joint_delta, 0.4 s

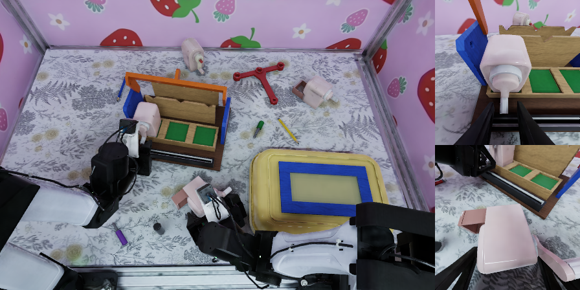R joints 75 97 27 25 35 29, 179 2 29, 70 42 -58, 52 -85 1, 90. L joints -26 97 19 50 -14 -6, 349 180 48, 87 -16 -46, -18 -98 0, 35. Camera 0 -3 696, 47 -3 -88, -2 -100 3

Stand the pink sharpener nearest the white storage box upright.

R500502500505498500448 L500500500500500500501
